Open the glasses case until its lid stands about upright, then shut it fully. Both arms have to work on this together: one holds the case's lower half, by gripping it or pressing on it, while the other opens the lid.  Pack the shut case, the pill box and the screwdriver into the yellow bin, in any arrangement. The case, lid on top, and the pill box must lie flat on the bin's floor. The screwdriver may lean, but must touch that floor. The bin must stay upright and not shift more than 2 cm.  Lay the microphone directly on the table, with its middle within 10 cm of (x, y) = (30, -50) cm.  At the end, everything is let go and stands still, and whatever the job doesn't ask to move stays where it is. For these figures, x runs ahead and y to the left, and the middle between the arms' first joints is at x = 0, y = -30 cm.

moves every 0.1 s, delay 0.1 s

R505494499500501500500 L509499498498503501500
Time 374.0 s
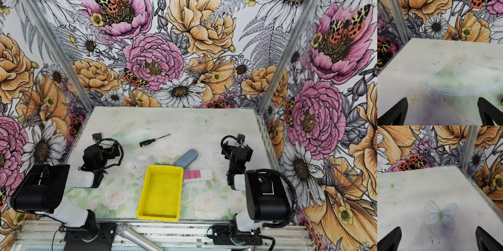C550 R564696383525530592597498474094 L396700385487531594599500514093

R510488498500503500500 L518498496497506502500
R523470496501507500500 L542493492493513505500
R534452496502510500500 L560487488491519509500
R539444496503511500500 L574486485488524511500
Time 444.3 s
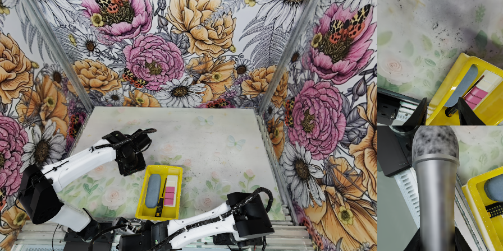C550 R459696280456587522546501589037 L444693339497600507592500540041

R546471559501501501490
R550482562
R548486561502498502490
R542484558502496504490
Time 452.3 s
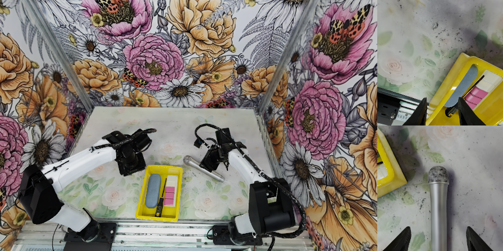C550 R520699358455585527553500585069 L444693339497600507592500540041

hold
hold
hold
hold
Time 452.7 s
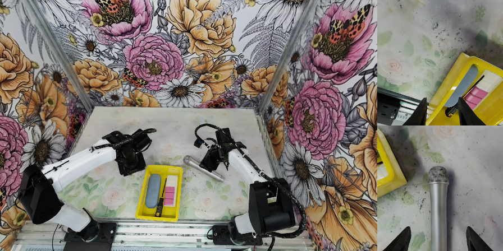C550 R520699358455585527553500585069 L444693339497600507592500540041

done
